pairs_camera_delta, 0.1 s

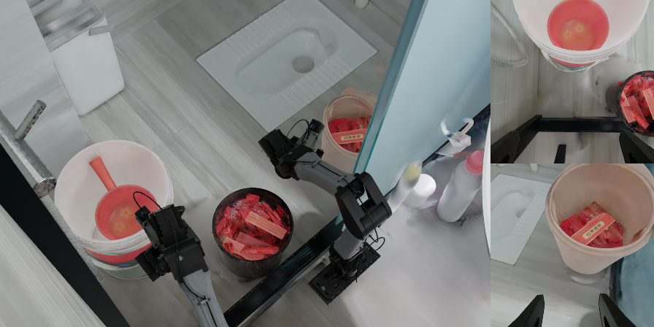R 192 -43 1767, 47 -30 83, 83 48 -30, 51. L -191 200 1440, -33 9 94, 75 -59 31, 92. Camera 1874, 0 -47 -89

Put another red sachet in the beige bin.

R: position x=-16 y=+31 z=+7 rotation rx=-6.8 ry=-4.0 rz=-13.2 grip=+1 | L: position x=+0 y=+0 z=+0
